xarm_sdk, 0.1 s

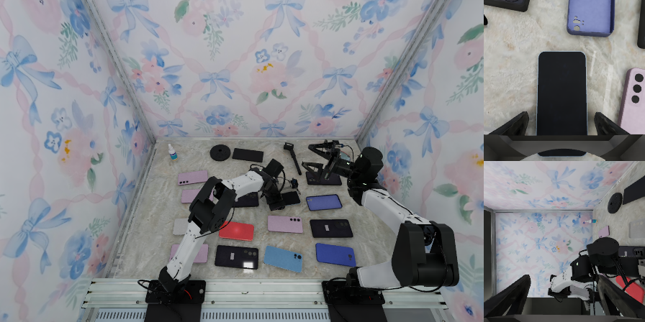R 374 -156 301, 42 91 0, 0 0 -100, 91. L 364 -89 18, 8 -49 -87, -99 -16 0, 91. Camera -117 75 885, 63 0 -78, 0 -100 0
right.set_servo_cartesian([374.0, -156.4, 301.4, -89.9, 0.3, -24.6])
right.set_gripper_position(839)
left.set_servo_cartesian([364.2, -89.2, 18.0, -179.7, -29.7, -80.8])
left.set_gripper_position(841)

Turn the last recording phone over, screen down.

right.set_servo_cartesian([374.0, -156.4, 301.3, -89.9, 0.3, -24.6])
right.set_gripper_position(850)
left.set_servo_cartesian([363.9, -87.4, 13.7, -179.9, -29.4, -80.2])
left.set_gripper_position(850)
